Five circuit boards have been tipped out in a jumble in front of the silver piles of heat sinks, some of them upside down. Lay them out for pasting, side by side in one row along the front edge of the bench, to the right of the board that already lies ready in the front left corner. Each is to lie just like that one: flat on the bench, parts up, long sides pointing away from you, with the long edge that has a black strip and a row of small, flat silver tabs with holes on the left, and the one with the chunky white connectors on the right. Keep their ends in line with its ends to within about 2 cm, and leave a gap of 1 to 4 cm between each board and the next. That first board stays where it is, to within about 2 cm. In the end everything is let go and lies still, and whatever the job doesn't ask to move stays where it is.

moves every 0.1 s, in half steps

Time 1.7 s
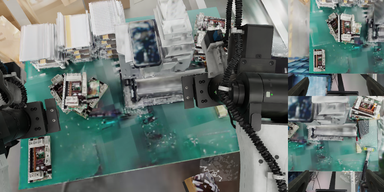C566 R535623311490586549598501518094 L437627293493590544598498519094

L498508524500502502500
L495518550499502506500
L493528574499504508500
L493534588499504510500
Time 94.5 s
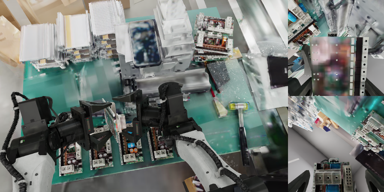C566 R477663307407532519506564423093 L478651301577544547491435575077

R485486509504508500500
R487486509504508500500
R489486509506506501500
R489486507506506499500
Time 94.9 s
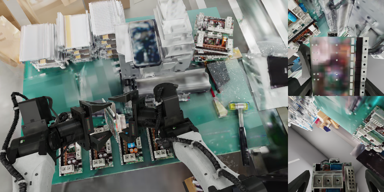C566 R474662307407532519506563423093 L478651301577544547491435576077

R487488507506506499500
R491486509506506501500
R495486512506506501500
R501486514506506501500
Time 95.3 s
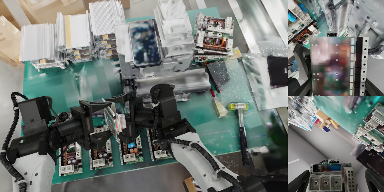C566 R473662306407532519506563423093 L478651301577544547491435575077

R501488512506506501500
R501488512506506501500
R501488510506506501500
R499488508506504501460
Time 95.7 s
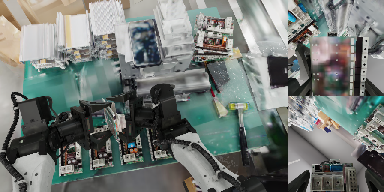C566 R473661307408532521505564423084 L478651301577544547491435575077

R499490506506502501460
R500496504504502500472
R500498502502500500485
R500498502502500500485
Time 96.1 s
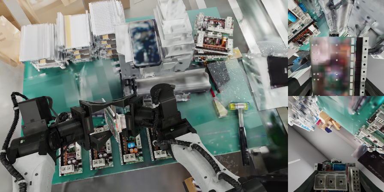C566 R473661308408532522504565424062 L478651301577544547491435575077

R500498502502500500485
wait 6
L500502498500500500517
L500502498500500500517
L500502498500500498514
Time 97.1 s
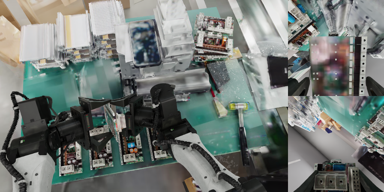C566 R473661308408532523504565424062 L478651302577543548491434575092

L500502496
L500502496
L502500496
R506500499 L489498493
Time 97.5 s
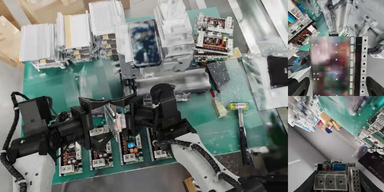C566 R473661308408532523504565424062 L478651302577543548491434574093

R514502501 L475494489
R520504502 L449490483500494500500
R524504502 L436482480500488502500
R524510502511498493490 L443480484507494513500
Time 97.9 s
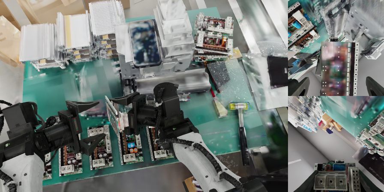C566 R475661310409532525503567426062 L469651300573543553486433573093

R520516500520500484490 L459486490510500523500
R526522499529500475490 L475494493513510535500
R538528504533504467490 L474504497512514545500
R549534509536504461490 L472508499513516554500
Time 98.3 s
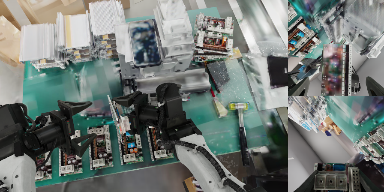C566 R478661311412535531510578438062 L465649299568549555498427568093

R559544512534504457490 L470508499513516556500
R563548514533502453490 L466510497512518557500
R563548514533500453490 L464506496512518559500
R563544518533498451490 L462502496512520559500
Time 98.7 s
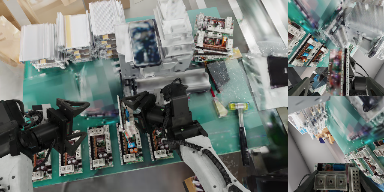C566 R486666314420546539525584453062 L460650300559560555520424561093

R562538520533496451490 L462498494512520559500
R564534522533496449490 L461494492512522559500
R564528524533494449490 L459492492510522561500
R568522525533492449490 L459488490510522561500
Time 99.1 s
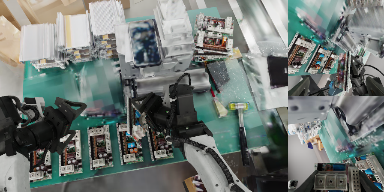C566 R494672317431556546545583467062 L455650300547569554544428554093

R570518525533492449490 L457486490510522561500
R572514521531490449490 L457484486508524561500
R573512517531488447490 L455478486508524561500
R573510513529488447490 L453474483506524561500
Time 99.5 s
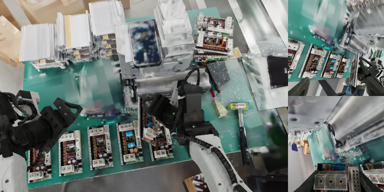C566 R504675320443563553564574481062 L449650299535577553565439545093

R573508511529486447490 L453474483504524561500
R574512507526486444490 L452472481502524562500
R576516501524486444490 L450472479502524562500
R575520495520484444490 L448470477500526564500
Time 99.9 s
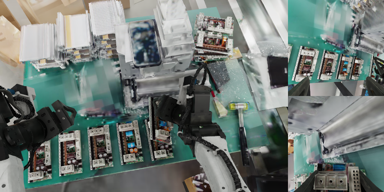C566 R515676322456566560581558496062 L444648298521583551583457536093

R577522490516484443490 L448466475498526564500
R576528481512484441490 L446464473494526564500
R575532477508484440490 L447462471494526564500
R569536473506482440490 L451464469492524558500
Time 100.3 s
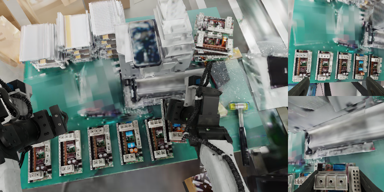C566 R525677322469570565593535507062 L437645295506587549594479525093

R565536474504484442490 L455464469491522551500
R549530477500488456490 L464468476492514539500
R540532480500488460490 L474474481493508529500
R536532483500490462490 L481480484496504522500
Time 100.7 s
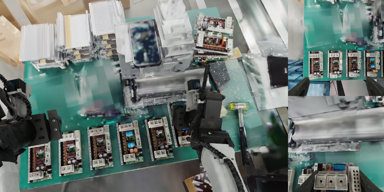C566 R530681320479573565598515515062 L434643293498589546598493518093

R534534483500490464490 L485482486496502516500
R529522491503494470490 L487480489499500514500
R522516498504496480490 L489480491499500514500
R516516502503500486490 L491482493499500512500
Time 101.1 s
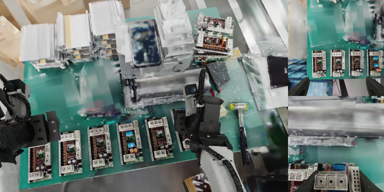C566 R533684319484575565598504519062 L433641292494589545598498518093

R512520501501500490490 L494488495499500508500
R512524499501502492490 L498494496
R512528499499502494490
R510526497496502496490
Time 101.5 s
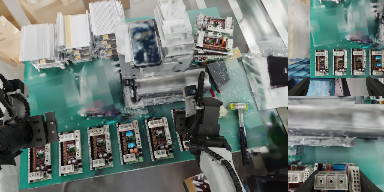C566 R533686319485574566598502519062 L432640291491589545598500518093

R510520497496502496490
R510514497
R508514497
R509516495496502496490
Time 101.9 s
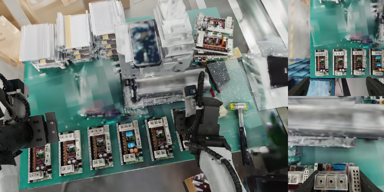C566 R533686319486573566598502519062 L432640291491589545598501518093

R509516495496502496490
R507514495496502496490
R506510497
R504504498
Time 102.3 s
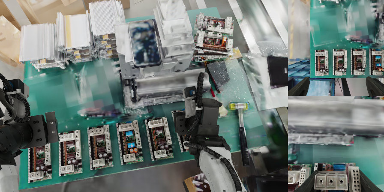C566 R534688319487575565598500519062 L432640291491589545598501518093

hold
hold
hold
hold
R506510499
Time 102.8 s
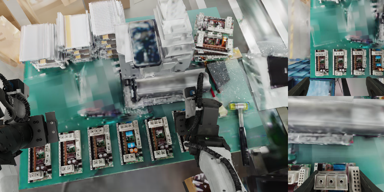C566 R534688319488575565598500519062 L432640291491589545598501518093

R510518497
R513522495
R506518499
R500512504
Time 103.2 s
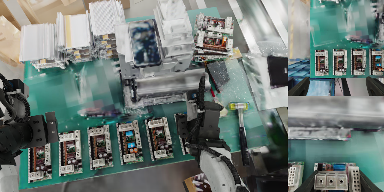C566 R536692317490576564599499517062 L432640291491589545598501518093

R497512506
R495512506
R496514504
R495506506
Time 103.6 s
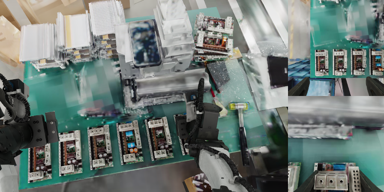C566 R537695317490576564598499517062 L432640291491589545598501518093

R495502506
R495500506
R496500504
R496502502
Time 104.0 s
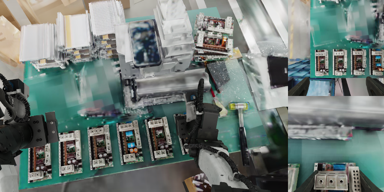C566 R537695318490575565598498517062 L432640291491589545598501518093

R496500500
R496500500
R496500500
R496500500
R496500500
R494500499
R494500499
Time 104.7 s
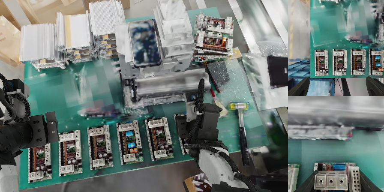C566 R537695318489575565598499518062 L432640292492589545598500518093

R496500500
hold
hold
hold
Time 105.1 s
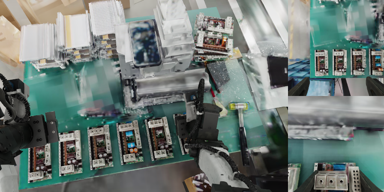C566 R536695318488575565598500518062 L432640292492589545598500518093

hold
R500500500500500502520
R500500500500500500520
R500500500500500500515
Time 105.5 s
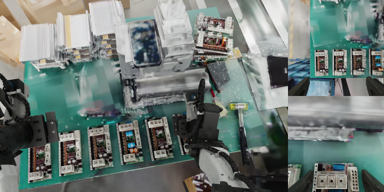C566 R536695318488574566598500518081 L432640292492589545598500518093

R498502496
R498504496
R500504496
R501490490
R502476484
R502452476
R505434470
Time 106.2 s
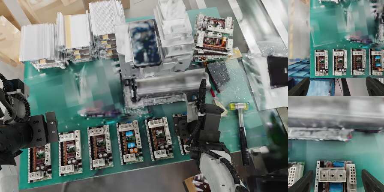C566 R536691317488573567598499518081 L432640292492589545598500518093

R505426466
R506424464492500501500
R516416461484500500513
R528406461478500500513
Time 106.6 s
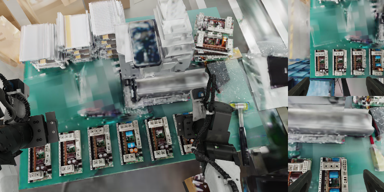C566 R539677315490572568599498517090 L432640292492589545598500518093

R542392460472500499507
R546388456468498499500
R545396450464496500500
R542410446458494502500
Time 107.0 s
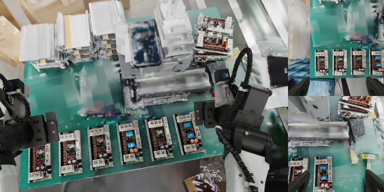C566 R550654315495577564599495514093 L432640292492589545598500518093

R532432445457494504500
R523444446461492504500
R503472450469492507500
R490494457477494508500
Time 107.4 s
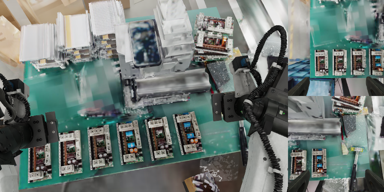C566 R557644312495584555599496515093 L432640292492589545598500518093

R479508464481494508500
R483506472487496507500
R488500481491498505500
R489498485493498505500
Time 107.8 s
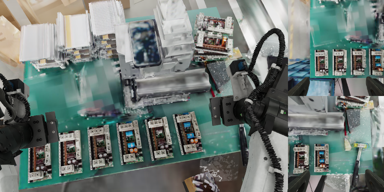C566 R555645309493586550599498517093 L432640292492589545598500518093

R491496487494498503500
R495496493
R496498496
hold
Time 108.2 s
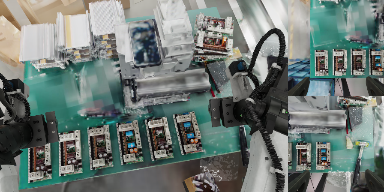C566 R555645307492587548599500517093 L432640292492589545598500518093

hold
hold
hold
hold
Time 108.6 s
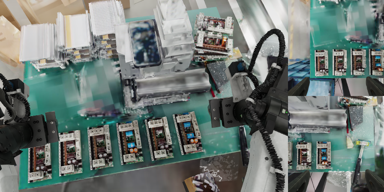C566 R554645307491587548599500517093 L432640292492589545598500518093

hold
hold
hold
hold
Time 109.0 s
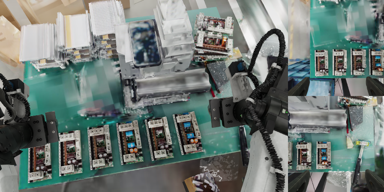C566 R554645307491587548599500517093 L432640292492589545598500518093

hold
hold
hold
hold
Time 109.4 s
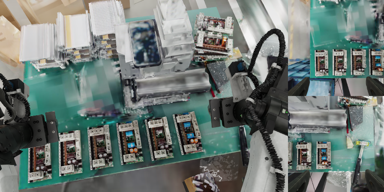C566 R554645307491587548599500517093 L432640292492589545598500518093

done
